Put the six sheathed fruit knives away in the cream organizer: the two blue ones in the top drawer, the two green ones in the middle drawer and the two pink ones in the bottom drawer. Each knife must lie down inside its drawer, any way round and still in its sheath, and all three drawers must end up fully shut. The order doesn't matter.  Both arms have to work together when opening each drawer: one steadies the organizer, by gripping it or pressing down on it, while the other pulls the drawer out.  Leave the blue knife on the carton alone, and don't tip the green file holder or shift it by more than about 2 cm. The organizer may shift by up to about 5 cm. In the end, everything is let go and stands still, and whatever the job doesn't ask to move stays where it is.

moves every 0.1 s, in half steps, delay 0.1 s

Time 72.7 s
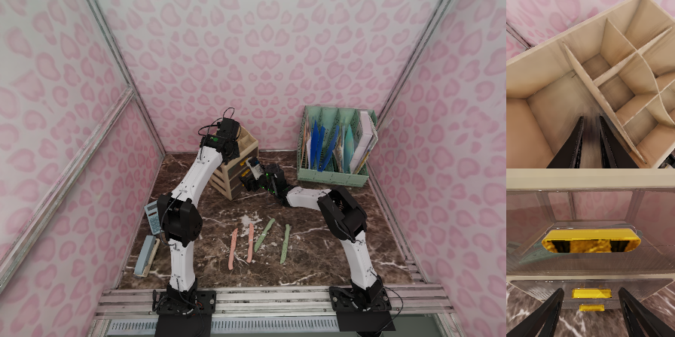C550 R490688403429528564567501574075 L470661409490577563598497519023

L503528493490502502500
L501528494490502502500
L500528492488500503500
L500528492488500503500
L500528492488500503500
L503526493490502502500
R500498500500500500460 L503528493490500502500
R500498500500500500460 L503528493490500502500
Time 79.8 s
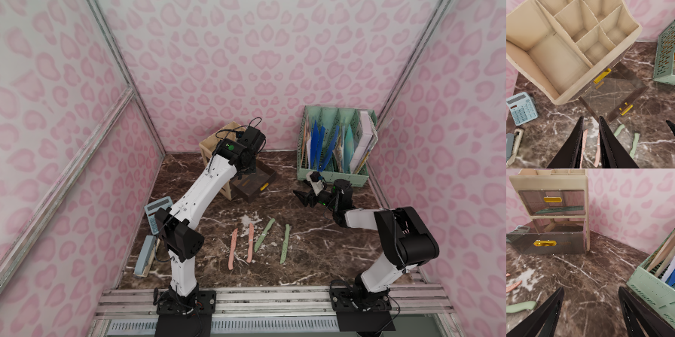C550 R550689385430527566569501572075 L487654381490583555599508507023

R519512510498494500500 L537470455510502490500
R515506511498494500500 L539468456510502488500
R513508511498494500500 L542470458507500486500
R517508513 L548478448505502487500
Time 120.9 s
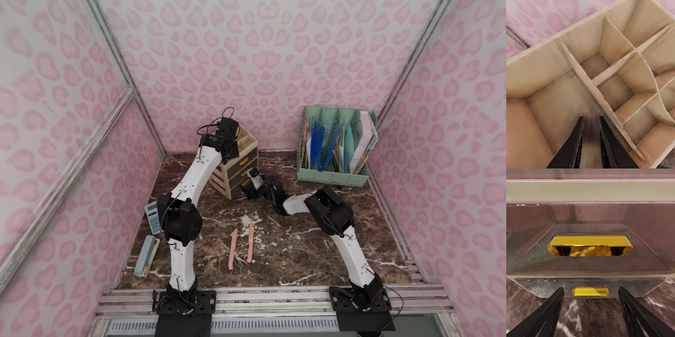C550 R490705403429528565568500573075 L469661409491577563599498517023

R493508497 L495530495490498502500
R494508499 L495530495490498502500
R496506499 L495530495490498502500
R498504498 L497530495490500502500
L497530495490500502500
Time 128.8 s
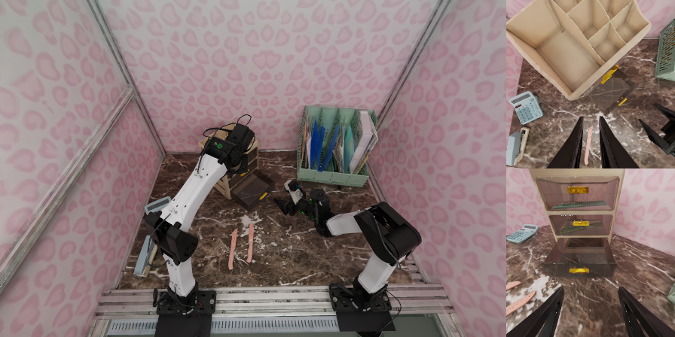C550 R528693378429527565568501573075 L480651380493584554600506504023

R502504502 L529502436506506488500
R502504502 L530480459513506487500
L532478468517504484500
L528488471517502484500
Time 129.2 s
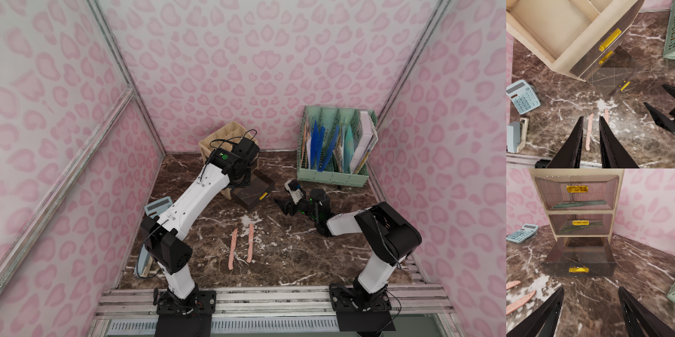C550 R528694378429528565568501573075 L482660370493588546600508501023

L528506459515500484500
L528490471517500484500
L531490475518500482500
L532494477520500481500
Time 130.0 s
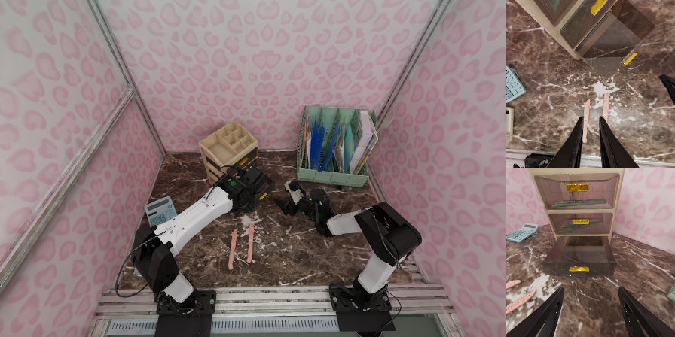C550 R528694377429528565568501573075 L486677354493591540600508498023

L531514466515500482500
L532498478516500482500
L533500482516500482500
L536504480516498482500
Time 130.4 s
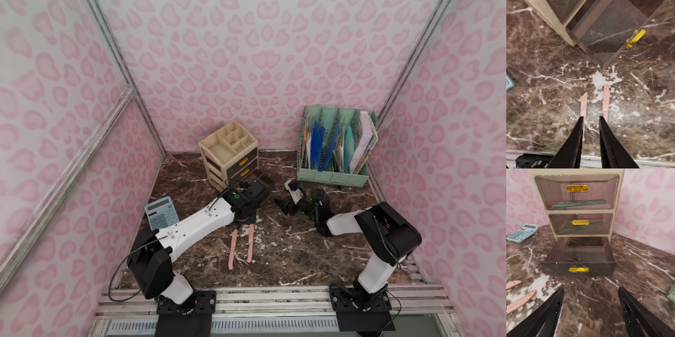C550 R528694378429528565568501573075 L487685346494592537600508497023

L536518469515500482500
L534504480515500482500
L533506484514498480500
L539508481514498480500
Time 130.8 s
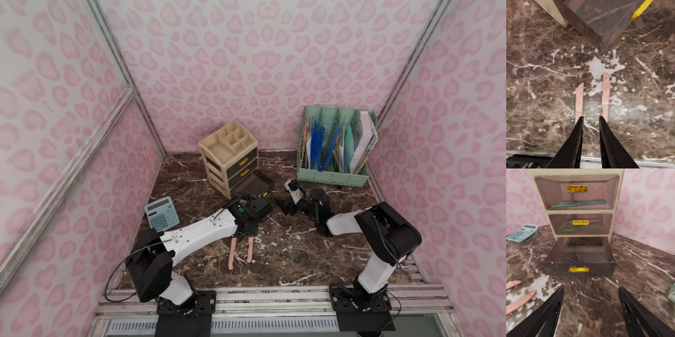C550 R528694378429528565568501573075 L488694339494593535600508496023

L539518473512498481500
L540508479512500481500
L538502487512498481500
L538498494512498481500
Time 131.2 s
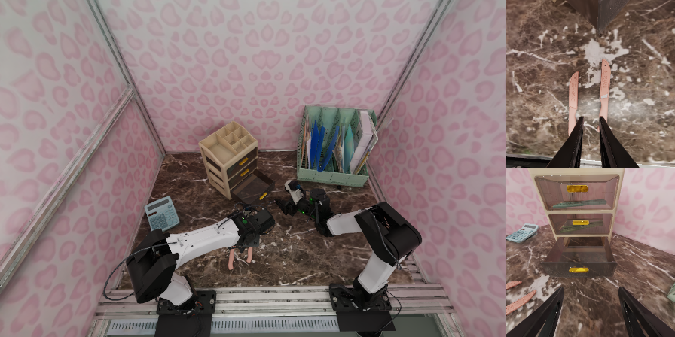C550 R528694378429528565568501573075 L490702332494594534600508496023

L537500492512498481500
L536498494511500483500
L534494498511500483500
L533490503511500483500
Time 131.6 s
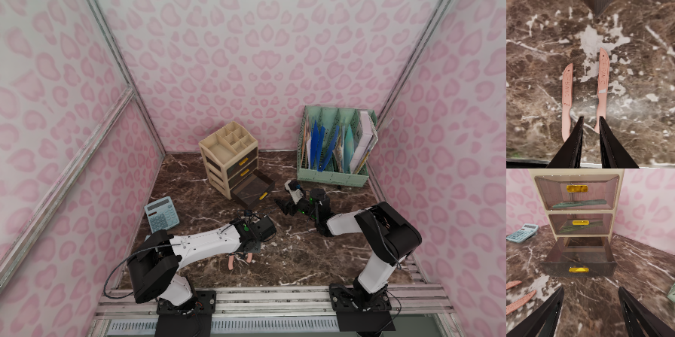C550 R528694378429528565568501573075 L491706329495594533600506496023

L531490501509500486500
L529490502510500488500
L529490502510500488500
L529494502510500488500
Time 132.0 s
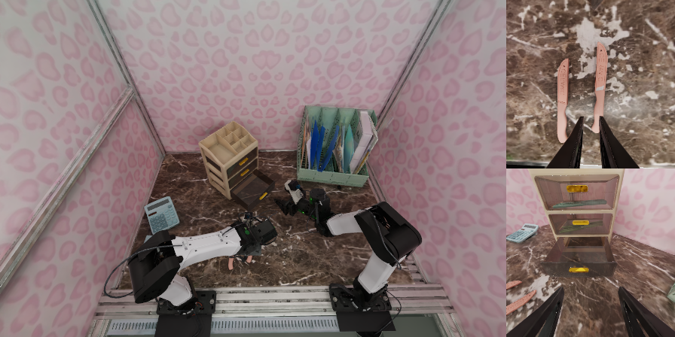C550 R528694378429528565568501573075 L492708327497594533600505496023

L526490505510500488500
L526484508510500488500
L527480510510500488500
L527478512510500488500
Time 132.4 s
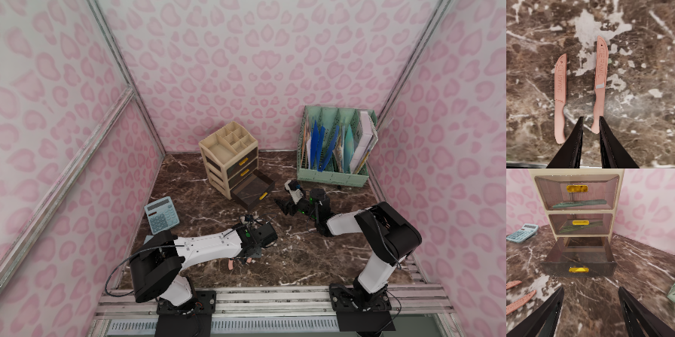C550 R528694378429528565568501573075 L492709326497594533600505497023

L525478513510502490500
L525478513510502490500
L523478511510502490500
L519480512508500492500
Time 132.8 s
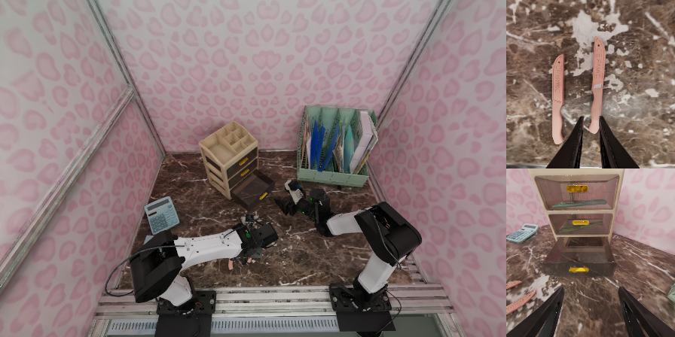C550 R528694378429528565568501573075 L493709326499594533600503496023

L515480511506500492500
L508482510507500494500
L506486507505500497500
L501492504
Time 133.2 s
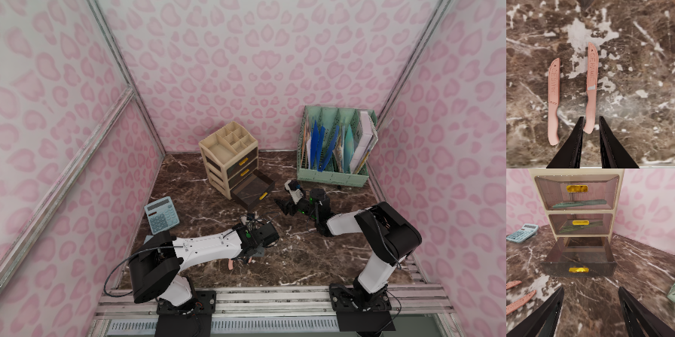C550 R528694378429528565568501573075 L495708327502593536600500496023

hold
hold
hold
hold
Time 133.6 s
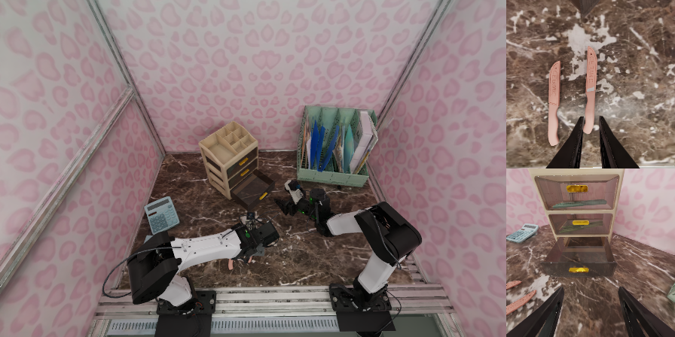C550 R528694378429528565568501573075 L496707327502593537600500496023

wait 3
L499520506498500500514
L500534510498500500514
L499546513498502500508
L496552511
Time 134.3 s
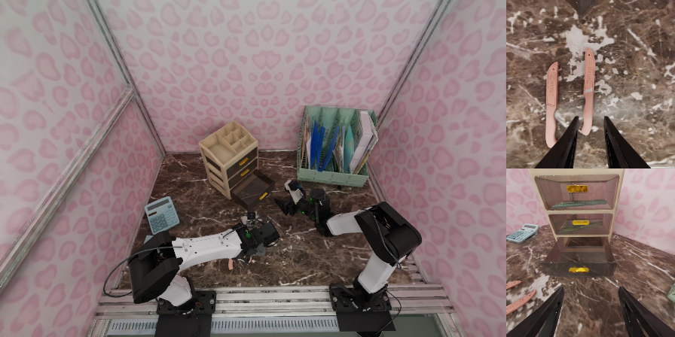C550 R528694378429528565568501573075 L497708328503593538600498496037

L494550508
L495542507
L495538505
L493538504
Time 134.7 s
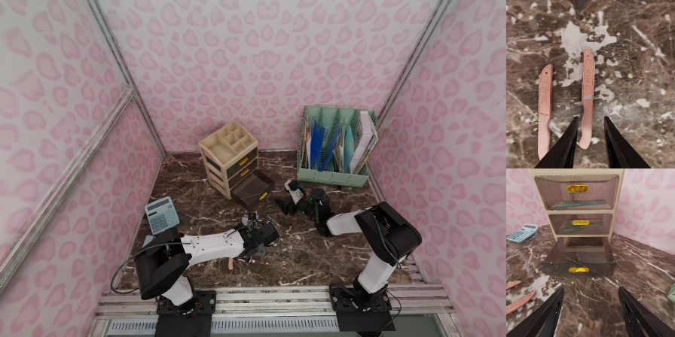C550 R528694378429528565568501573075 L497712330503592538600499495037

L492538502
L492540502495504503500
L492534500495504503500
L491528496495502503500
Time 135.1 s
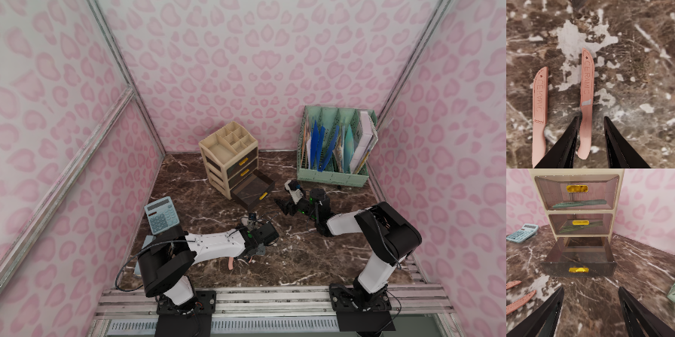C550 R528694378429528565568501573075 L497715331503592539600499495037

L490524494495502503500
L490522492495502503500
L488524492495502503500
L488524490495502503500
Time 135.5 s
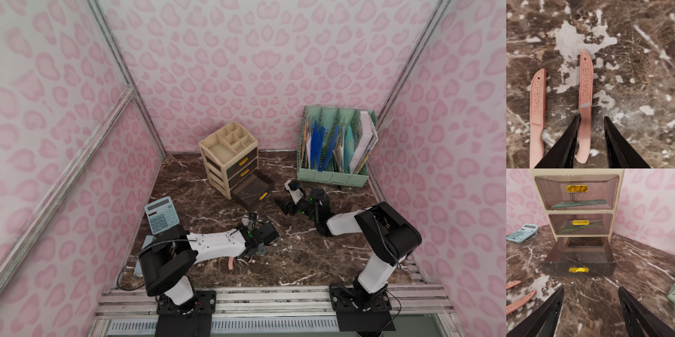C550 R528694378429528565568501573075 L497715332504592539600498495037

L490520492495502503500
L495510497
hold
hold
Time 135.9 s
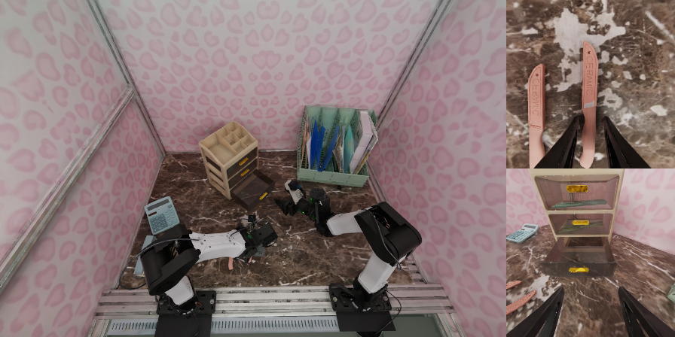C550 R528694378429528565568501573075 L496718331503593537600500494037

hold
hold
hold
L498500498500500500462
L500500498500500500462
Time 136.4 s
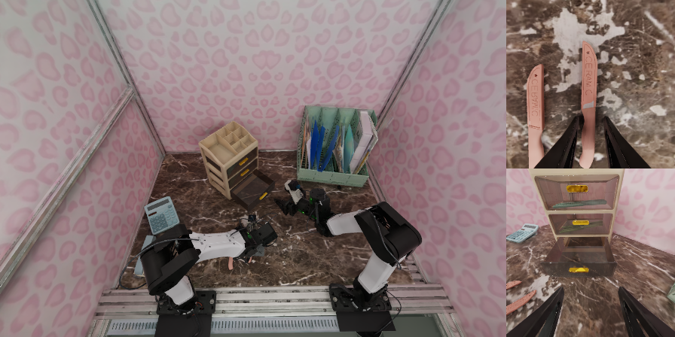C550 R528694378429528565568501573075 L496718331503593537600499494026

L500500500500500500484
L500500500500498500486
L500500500500498500486
L500500500500498500486
L499474496
L499446494
L510422508500502500490
L522402524
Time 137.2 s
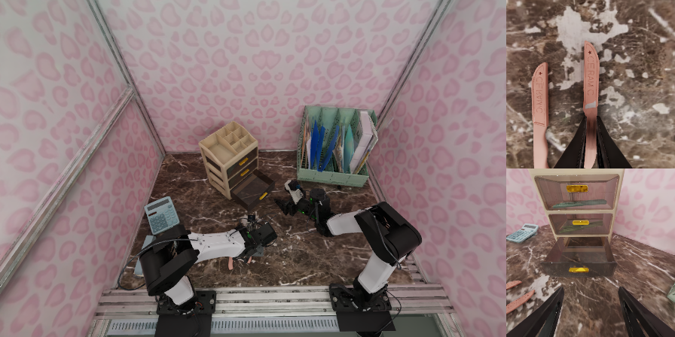C550 R528694378429528565568501573075 L495715330501593535600501494015

L536396549502508500490
L535400566501512504490
L534404580500516508490
L533416585496520511490
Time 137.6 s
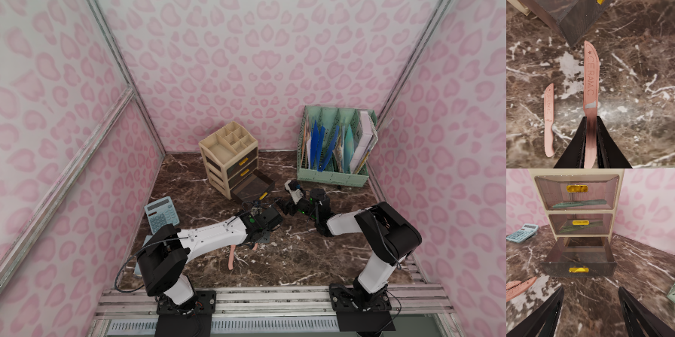C550 R528694378429528565568501573075 L502700340505592538600498492015

L520438582497520513490
L507456576496520511490
L500470572496520511490
L492484574496518509490
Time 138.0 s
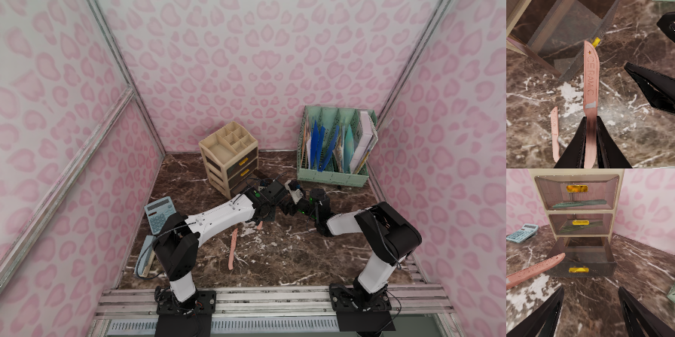C550 R528694378429528565568501573075 L506690355505592538599501486015

L491490580497518507490
L486498583499518504490
L484504584499518504490
L486506585500518502490
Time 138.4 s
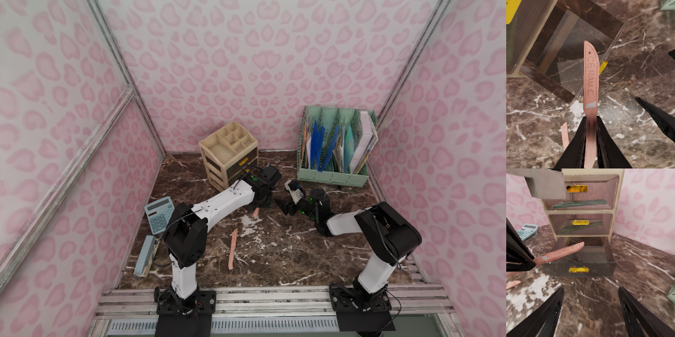C550 R528694378429528565568501573075 L502691369503593535598505481015

L489506580502518502490
L497500560504516499490
L502496555505514497490
L507492552505512497490
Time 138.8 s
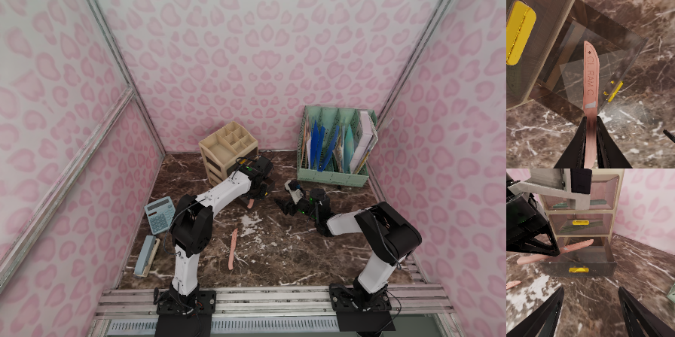C550 R528694378429528565568501573075 L498695378502594533597507476015

L506492554507510494490
L505494548507508496490
L503494540505508497490
L508490537505506497490
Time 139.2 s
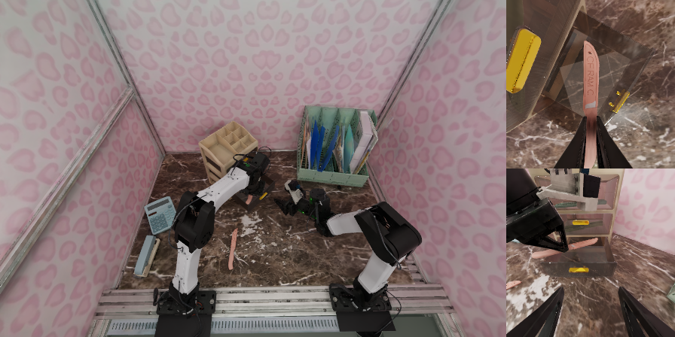C550 R528694378429528565568501573075 L497696384503594533596507473015

L510488537507506494490
L507490531505506495490
L505492532505504497490
L507492533505504497490
